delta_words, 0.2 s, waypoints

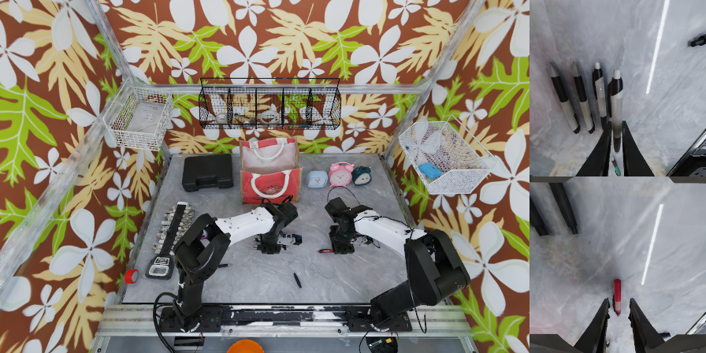R 271 864 336, -1 100 -1, 4 -1 -100, 28. L 17 856 334, -1 100 -1, 0 -1 -100, 10. Camera 901, 0 78 62, 100 0 0

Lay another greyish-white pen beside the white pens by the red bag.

R up 1 tipaway 0 open 1 L right 4 down 7 near 3 tipaway 0 close 9
